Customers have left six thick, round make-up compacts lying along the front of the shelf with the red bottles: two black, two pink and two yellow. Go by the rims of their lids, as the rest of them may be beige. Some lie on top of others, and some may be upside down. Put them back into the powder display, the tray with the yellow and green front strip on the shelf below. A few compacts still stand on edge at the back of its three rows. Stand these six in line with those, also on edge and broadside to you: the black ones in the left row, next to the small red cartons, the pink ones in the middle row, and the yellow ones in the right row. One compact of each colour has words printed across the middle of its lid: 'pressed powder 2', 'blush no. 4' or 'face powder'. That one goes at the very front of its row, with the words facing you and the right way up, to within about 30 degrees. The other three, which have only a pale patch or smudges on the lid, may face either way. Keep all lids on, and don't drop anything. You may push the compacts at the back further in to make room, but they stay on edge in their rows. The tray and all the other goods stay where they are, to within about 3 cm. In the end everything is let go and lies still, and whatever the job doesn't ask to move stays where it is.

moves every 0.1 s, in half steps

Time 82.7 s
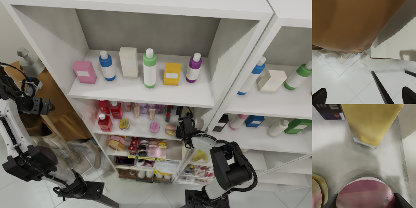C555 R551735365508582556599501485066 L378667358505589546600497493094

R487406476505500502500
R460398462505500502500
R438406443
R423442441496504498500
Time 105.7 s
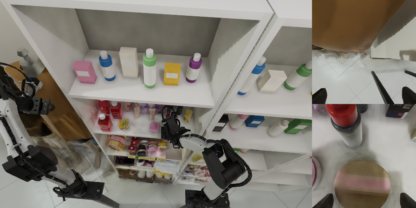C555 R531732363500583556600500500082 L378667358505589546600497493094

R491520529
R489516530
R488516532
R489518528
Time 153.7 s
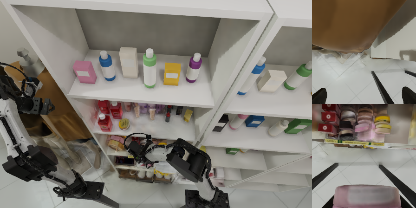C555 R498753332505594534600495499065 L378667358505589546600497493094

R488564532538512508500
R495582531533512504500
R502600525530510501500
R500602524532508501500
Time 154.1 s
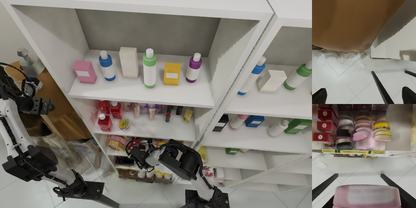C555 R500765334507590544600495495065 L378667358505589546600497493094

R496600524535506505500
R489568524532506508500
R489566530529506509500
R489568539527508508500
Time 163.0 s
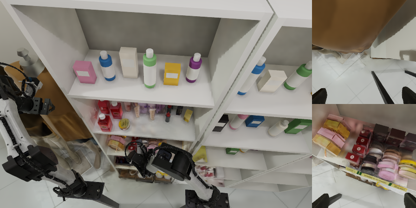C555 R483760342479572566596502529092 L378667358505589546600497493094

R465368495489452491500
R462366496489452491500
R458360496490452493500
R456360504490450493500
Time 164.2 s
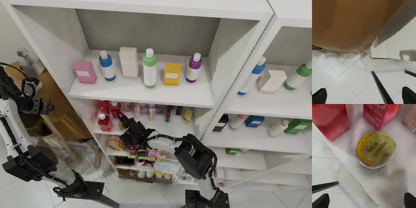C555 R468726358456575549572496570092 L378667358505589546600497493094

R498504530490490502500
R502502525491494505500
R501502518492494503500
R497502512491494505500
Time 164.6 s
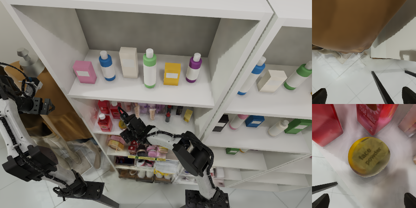C555 R468727363456576549571496570092 L378667358505589546600497493094

R496500514491494505500
R499498517491494505500
R499500517491494505500
R500498511491494505500
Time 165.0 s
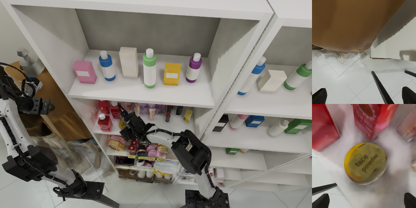C555 R468727366455575549571497570092 L378667358505589546600497493094

R501500503492494503500
R502500496492494503500
R502498496491496505500
R502498496489496504500
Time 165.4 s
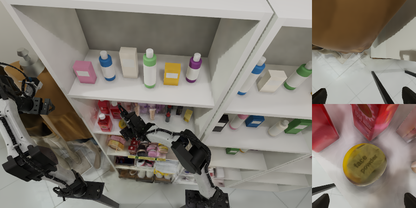C555 R468727366455575548570497571092 L378667358505589546600497493094

R502498496489496504500
R501498498492496503500
R501498498495498502500
hold
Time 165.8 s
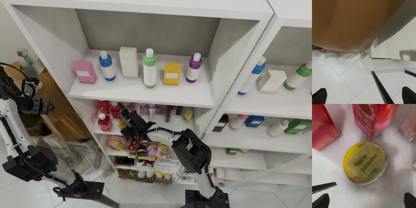C555 R468728366454576545570500572092 L378667358505589546600497493094

hold
hold
R499496502
R499496502
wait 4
R484510517503500503495
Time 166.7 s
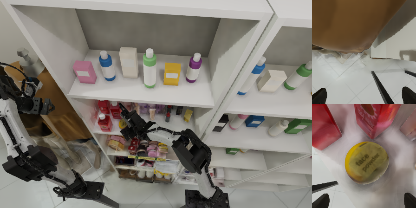C555 R468727366453577544569501572092 L378667358505589546600497493094

R471518531505500504495
R463526538506500507500
R466526535506500507500
R473518531506500507500
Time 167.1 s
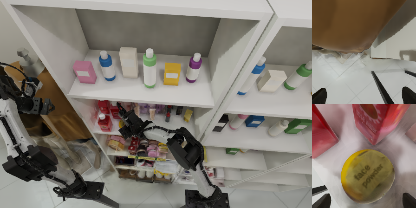C555 R464732369453577544569501572089 L378667358505589546600497493094

R473508530507500508500
R475504526507500508500
R479506523506500507500
R480508520505500504500
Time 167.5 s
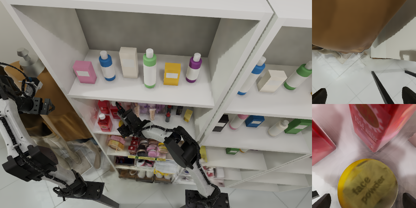C555 R461734372453576545569501572089 L378667358505589546600497493094

R483510519505500504500
R485512518505500504500
R487514514
R490508513
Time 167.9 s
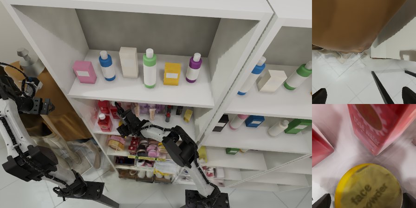C555 R460736373453576545569501572089 L378667358505589546600497493094

R490502513505500504500
R490496513506500505500
R490496513506500505500
R493500510505500504500
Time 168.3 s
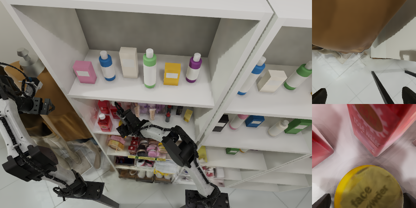C555 R460736373453576545569501572089 L378667358505589546600497493094

R493500510505500504500
R494500508
R497500507
R498500505
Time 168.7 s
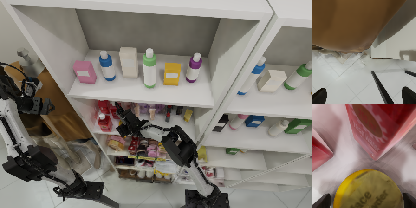C555 R459736374451574546569501572089 L378667358505589546600497493094

hold
hold
hold
hold
R501500498500500500495
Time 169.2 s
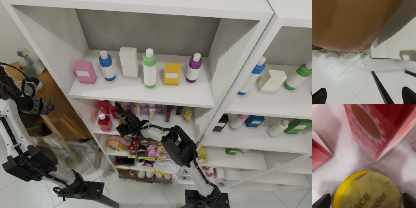C555 R459736375451574546569501572088 L378667358505589546600497493094

R501500498500500500495
R501500498500500500495
R501500498500500500495
R501500498500500500495
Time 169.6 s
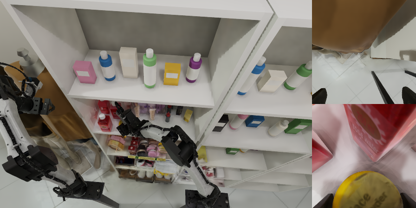C555 R459736375451574546569501572081 L378667358505589546600497493094

R501500498500500500495
R501500498498500499495
R501502498498500499495
R501502498498500499495
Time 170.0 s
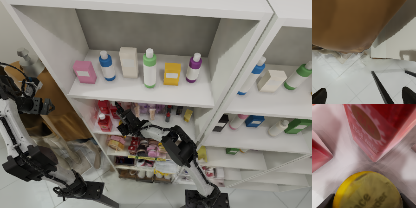C555 R459736375451574547569501572074 L378667358505589546600497493094

R501502498498500499495
R501500498498500499495
R501502498498500499495
R501502498498500499495
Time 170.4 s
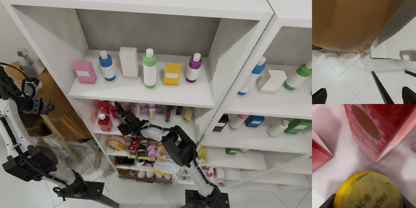C555 R459736375451574546569501572070 L378667358505589546600497493094

R501500498500500500495
R501500498500500500495
R511474490500504500508
R522448479501510503500
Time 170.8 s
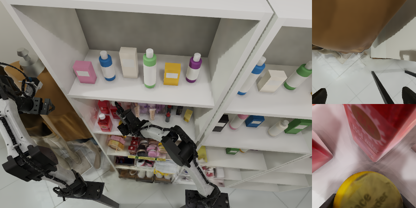C555 R459736375451574546569501572070 L378667358505589546600497493094

R530450472501524503500
R536454468501538503500
R537456477503550503500
R537458477505554504500
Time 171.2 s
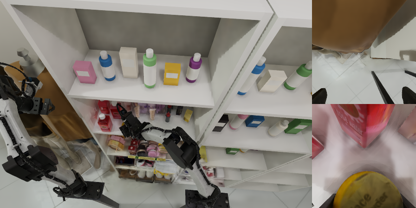C555 R464736372458576551578501563070 L378667358505589546600497493094

R542460480505558504500
R550460486506562505500
R554462492506562505500
R555462494507562503500
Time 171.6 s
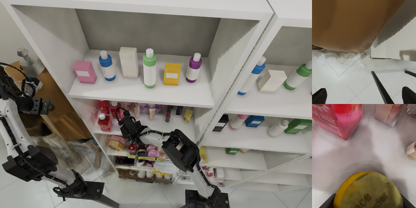C555 R469736370474575560592500539070 L378667358505589546600497493094

R559476491504562500500
R562488489503562497500
R562484489502564495500
R561482490504562495500
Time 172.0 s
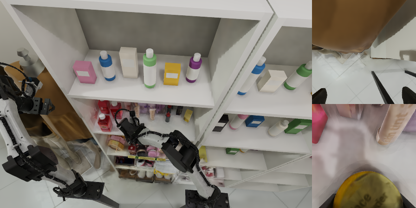C555 R476735370491576565599501513070 L378667358505589546600497493094

R559484491506562496500
R561494486505562494500
R565502483502562490500
R567500482502562490500
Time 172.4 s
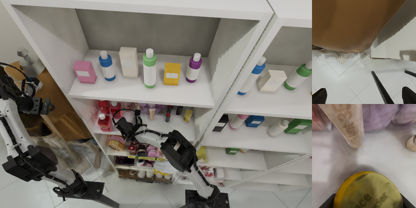C555 R481733370507576565599503486070 L378667358505589546600497493094

R567496482504560491500
R567494482505554489500
R560494483503546488500
R556500484504534486500
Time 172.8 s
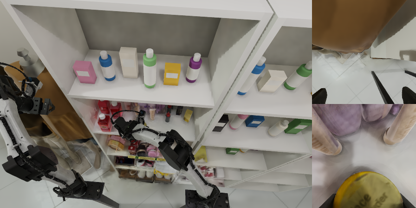C555 R485733370519576562594505465070 L378667358505589546600497493094

R550504486504526486500
R546508486503520484500
R543512487503516484500
R543512489503516484500
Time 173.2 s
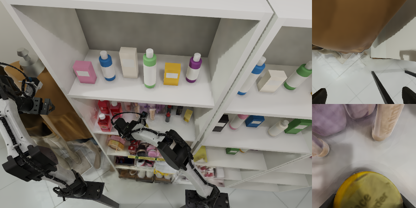C555 R488735369525577559590504457070 L378667358505589546600497493094

R539506491505514485500
R536502492505510485500
R534500493505508485500
R534500493503506484500
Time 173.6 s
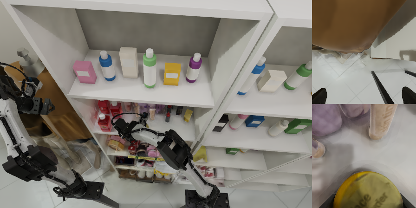C555 R489736368526576559589505454070 L378667358505589546600497493094

R534500493503506484500
R534500493503506484500
R530500492503504484500
R525502494501504487500
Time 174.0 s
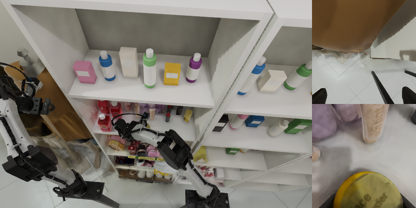C555 R491735368530574560588502453070 L378667358505589546600497493094

R516504494500502491500
R508502497
R503502497
hold
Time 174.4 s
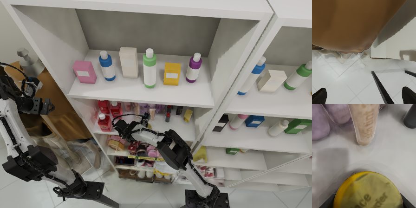C555 R493735368533573560588499452070 L378667358505589546600497493094

hold
hold
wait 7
R498500499500500500517
R498500499500500500517
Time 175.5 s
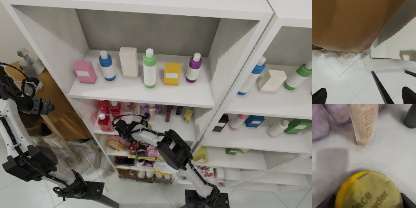C555 R493735368533573559588499452076 L378667358505589546600497493094

R498500499500500500511
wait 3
R486470492498488504500
R475440482499474508500
R477436483494462508500
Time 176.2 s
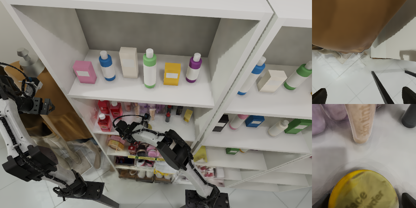C555 R494736367534573559588496453086 L378667358505589546600497493094

R472424489494452513500
R467424496495446515500
R466434498493442515500
R469444495492440514500
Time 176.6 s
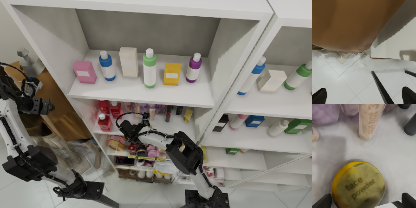C555 R495730362521578559597492477086 L378667358505589546600497493094

R471446496493438516500
R478452495493438516500
R482454496494438519500
R479458497494440519500
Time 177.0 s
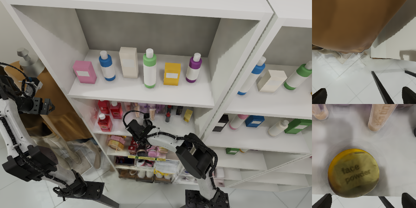C555 R498729358507584554599490503086 L378667358505589546600497493094

R477460498496444518500
R472460503500452520500
R470462504502456521500
R470466508502462521500
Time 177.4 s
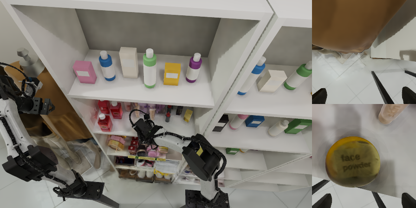C555 R500731356497588548597491522086 L378667358505589546600497493094

R470466513504464521500
R472468514504466521500
R470462513506472520500
R467454516510480522500
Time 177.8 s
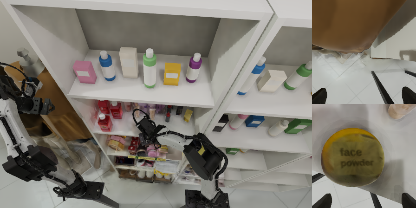C555 R501733356493590543595493532086 L378667358505589546600497493094

R464448517512484523500
R466448517512488523500
R468448516512490521500
R470448517512492521500
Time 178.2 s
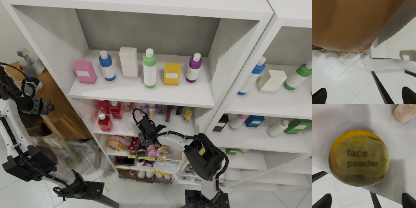C555 R499732356488590543593495536086 L378667358505589546600497493094

R473454516513494519500
R481470513509496515500
R489490506503498508500
R497502503
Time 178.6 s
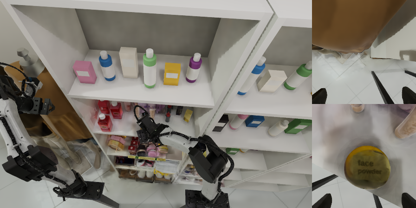C555 R496727358480586547593501538086 L378667358505589546600497493094

R500504500
R500504500
R501504498
R503504499
R503504499
R501504498
R503504499
R503504499
R503504499
R503504499
R501504498
hold
R501504498
R503504499
R501504498
R499520513499498497500
R495534522
R494542528499496497500
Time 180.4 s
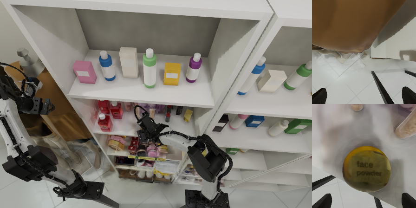C555 R496728358481587546593501538086 L378667358505589546600497493094

R489540530
R482522531
R476510533505494504500
R474502534505496504500
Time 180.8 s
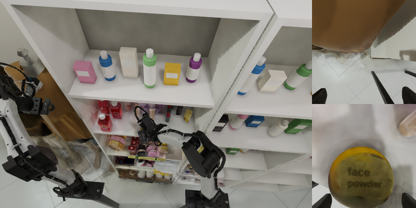C555 R497735361483588544593499538086 L378667358505589546600497493094

R473498536506496507500
R474498532504496506500
R476502529504496506500
R476502529504496506500
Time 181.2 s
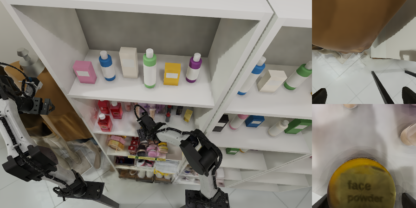C555 R496736364482588545593499538086 L378667358505589546600497493094

R479500523505496504500
R480496520505496504500
R481494518505496504500
R483494519505496504500
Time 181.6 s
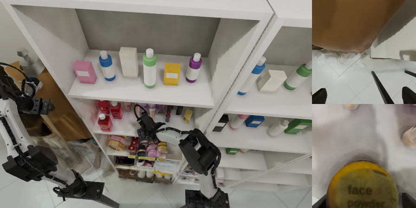C555 R495737364482588545592499538086 L378667358505589546600497493094

R483494519505496504500
R484494517505496504500
R485496513
R491498509
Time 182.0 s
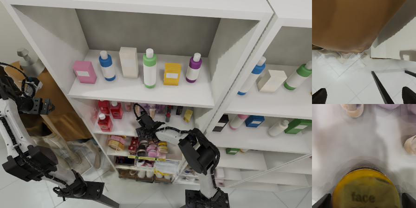C555 R494736366481587546592500539086 L378667358505589546600497493094

R494500504
hold
hold
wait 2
R500500500500500500495
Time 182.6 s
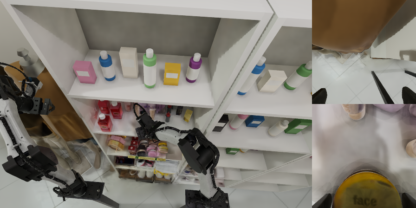C555 R493736366480586546592500540086 L378667358505589546600497493094

R500500500500500500495
R500500500500500500495
R500500500500500500495
R500500500500500500495
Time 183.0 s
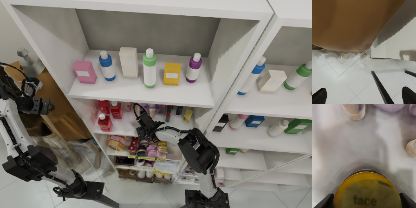C555 R493736366480586546592500540080 L378667358505589546600497493094

R500500500500500500495
R500500500500500500495
R500500500500500500495
R500500500500500500495
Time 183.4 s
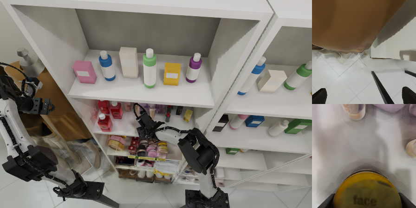C555 R493736366480586546592500540072 L378667358505589546600497493094

R500500500500500500495
R500500500500500500495
R500500500500500500495
R500500500500500500495
